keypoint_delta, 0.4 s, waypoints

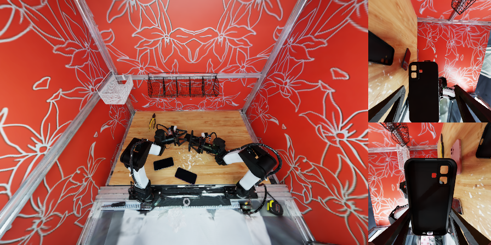R 49 717 425, -92 7 37, 5 100 -7, 74. L 2 705 473, 97 2 25, 1 -100 5, 92. Camera 867, -1 76 65, 100 1 0

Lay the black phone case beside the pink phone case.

R498487501501496492495475505 L500494499500492497502501503
